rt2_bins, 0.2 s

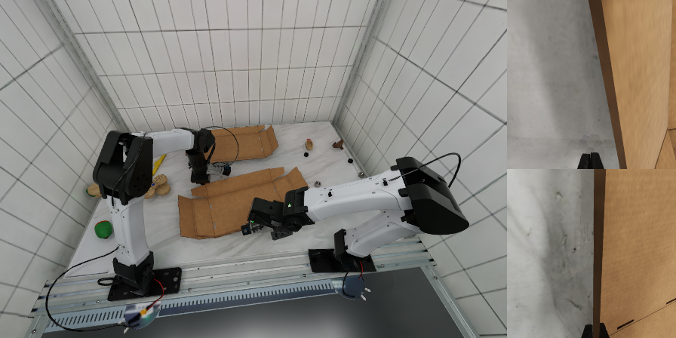R 141 -102 45, 46 5 -89, 87 17 46, 2. L 342 145 28, -2 -1 -100, -100 2 2, 0. Camera -164 -1 675, 66 -7 -75, -11 -99 0

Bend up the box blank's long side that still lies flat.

0 128 128 128 128 128 128 255 127 133 128 128 128 128 255
